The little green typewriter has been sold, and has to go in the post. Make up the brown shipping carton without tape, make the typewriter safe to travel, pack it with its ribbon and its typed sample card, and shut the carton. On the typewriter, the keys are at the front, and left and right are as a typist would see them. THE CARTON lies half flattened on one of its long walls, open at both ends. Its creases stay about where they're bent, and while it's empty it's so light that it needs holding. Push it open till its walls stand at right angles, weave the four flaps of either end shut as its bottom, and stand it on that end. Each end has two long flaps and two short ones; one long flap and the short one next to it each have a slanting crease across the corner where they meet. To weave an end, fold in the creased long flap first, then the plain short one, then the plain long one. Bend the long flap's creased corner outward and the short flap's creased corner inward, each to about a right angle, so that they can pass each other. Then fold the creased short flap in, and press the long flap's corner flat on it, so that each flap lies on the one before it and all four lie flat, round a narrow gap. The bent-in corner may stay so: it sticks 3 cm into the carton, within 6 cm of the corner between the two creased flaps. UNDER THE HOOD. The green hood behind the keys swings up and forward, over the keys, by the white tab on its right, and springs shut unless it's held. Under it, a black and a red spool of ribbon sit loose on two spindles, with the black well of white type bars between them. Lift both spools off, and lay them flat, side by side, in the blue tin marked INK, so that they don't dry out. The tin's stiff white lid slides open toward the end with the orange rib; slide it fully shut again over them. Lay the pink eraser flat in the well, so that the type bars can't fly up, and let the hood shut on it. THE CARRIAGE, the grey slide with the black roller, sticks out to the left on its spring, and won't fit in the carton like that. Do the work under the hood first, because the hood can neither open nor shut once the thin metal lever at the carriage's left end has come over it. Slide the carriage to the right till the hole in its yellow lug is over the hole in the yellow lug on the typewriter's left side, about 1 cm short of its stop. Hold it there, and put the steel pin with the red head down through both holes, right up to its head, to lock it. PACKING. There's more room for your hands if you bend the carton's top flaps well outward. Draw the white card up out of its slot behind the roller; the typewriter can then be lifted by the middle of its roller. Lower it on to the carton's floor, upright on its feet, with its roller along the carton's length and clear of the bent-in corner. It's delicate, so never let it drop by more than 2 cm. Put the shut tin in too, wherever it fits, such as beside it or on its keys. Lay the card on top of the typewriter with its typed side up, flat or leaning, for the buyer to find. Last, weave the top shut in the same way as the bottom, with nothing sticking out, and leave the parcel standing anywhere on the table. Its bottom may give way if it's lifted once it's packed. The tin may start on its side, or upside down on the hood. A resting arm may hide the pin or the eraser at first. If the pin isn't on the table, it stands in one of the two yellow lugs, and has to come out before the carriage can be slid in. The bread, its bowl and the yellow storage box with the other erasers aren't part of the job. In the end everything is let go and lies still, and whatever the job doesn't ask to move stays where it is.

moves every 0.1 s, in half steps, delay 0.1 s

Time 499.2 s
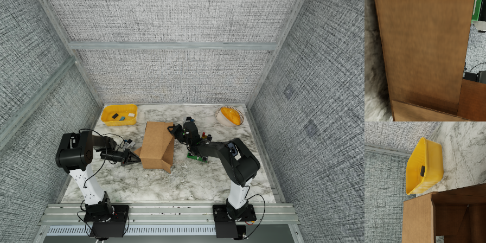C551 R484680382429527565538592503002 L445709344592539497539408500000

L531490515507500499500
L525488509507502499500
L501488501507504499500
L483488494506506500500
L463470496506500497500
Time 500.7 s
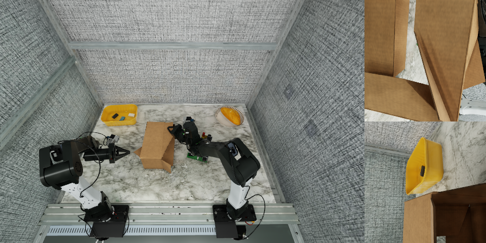C551 R484680382429528565539592503002 L433687347592528527527404510000

L519436512506478492500
L517456506506488495500
L508474512504492496500
L497486520503496497500
L498492516
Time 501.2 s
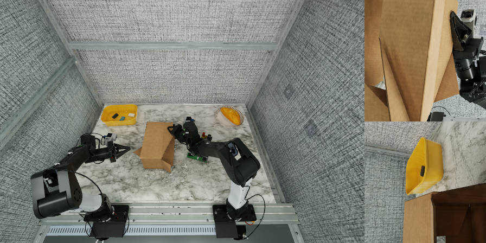C551 R484680382429528565539592503002 L435680347590525536522403512000

L500492511
L498492510
L500494508
L500494506
L498496504
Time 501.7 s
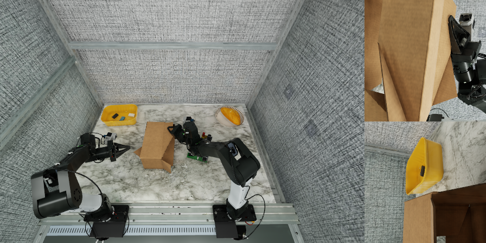C551 R484680382429528565539592503002 L435680348590524537522403511000

L500496503
L500496503
L499496501
hold
hold
hold
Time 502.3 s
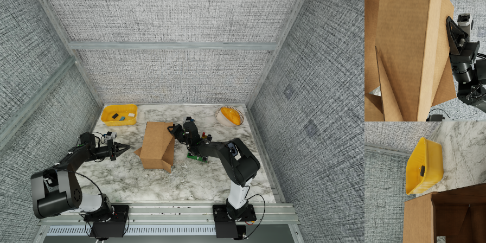C551 R484680382429528565539592503002 L435679349590524537522403510000

hold
hold
hold
hold
hold
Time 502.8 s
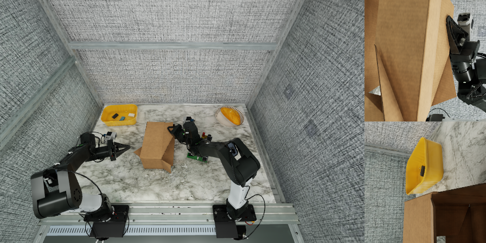C551 R484680382429528565539592503002 L435679349590524537522403510000

L496506501500498500500
L491512503501496501500
L500514514503494503500
L506514524504490504500
L522516520503490503500
L535512517504492504500
L530526502507494504500
